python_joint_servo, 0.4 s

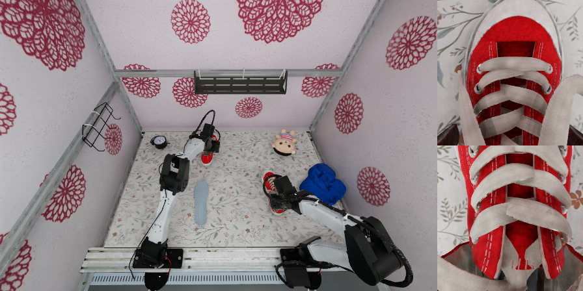R joints 22 73 31 -27 7 20, 239 -229 31, 39 2 -92, 3 -100 0, 7. L joints -20 145 122 -35 -6 -9, 584 113 34, 54 -8 -83, -16 -99 -1, 92. Camera -122 57 890, 64 0 -77, 0 -100 0
right.servo_j([0.384, 1.269, 0.534, -0.469, 0.121, 0.341])
right.gripper.move(0.007)
left.servo_j([-0.346, 2.531, 2.130, -0.609, -0.103, -0.149])
left.gripper.move(0.092)

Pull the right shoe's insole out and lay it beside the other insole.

right.servo_j([0.307, 1.275, 0.522, -0.470, 0.057, 0.187])
right.gripper.move(0.000)
left.servo_j([-0.346, 2.490, 2.116, -0.608, -0.106, -0.148])
left.gripper.move(0.093)
